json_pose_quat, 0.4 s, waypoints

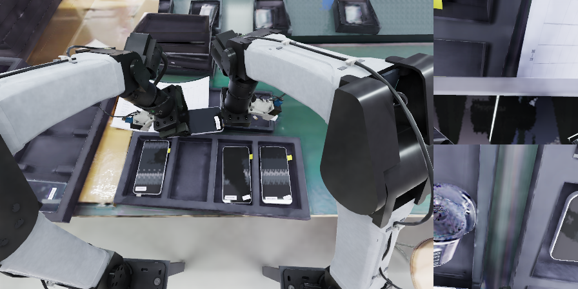R 380 -9 77, 7 13 -99, -99 -10 -9, 0. L 368 113 99, 21 -39 -89, 97 19 14, 76. Camera 50 2 551, 48 4 -88, 4 -100 -3
{"right": {"position": [0.380, -0.009, 0.077], "rotation": [0.073, -0.741, 0.667, 0.016], "gripper": 0.000}, "left": {"position": [0.368, 0.113, 0.099], "rotation": [0.213, 0.631, 0.741, -0.085], "gripper": 0.076}}

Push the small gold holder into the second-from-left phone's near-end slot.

{"right": {"position": [0.379, -0.006, 0.140], "rotation": [0.095, -0.864, 0.489, -0.073]}, "left": {"position": [0.369, 0.115, 0.098], "rotation": [0.210, 0.629, 0.744, -0.079], "gripper": 0.060}}
